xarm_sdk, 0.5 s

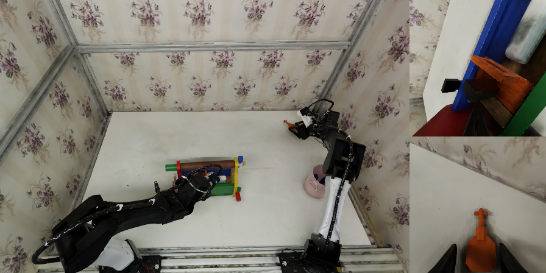R 621 -424 19, 70 51 -50, 59 -81 0, 50. L 282 99 92, 81 -8 -58, -56 -44 -71, 0. Camera -149 59 875, 64 -2 -77, -2 -100 0
right.set_servo_cartesian([621.4, -423.7, 19.0, -179.6, -59.9, 35.9])
right.set_gripper_position(448)
left.set_servo_cartesian([282.4, 99.3, 91.7, -129.5, -23.5, -77.8])
left.set_gripper_position(0)

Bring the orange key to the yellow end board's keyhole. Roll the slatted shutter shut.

right.set_servo_cartesian([624.6, -428.0, 13.2, -180.8, -59.3, 35.4])
right.set_gripper_position(447)
left.set_servo_cartesian([285.3, 83.3, 92.5, -128.9, -24.4, -78.3])
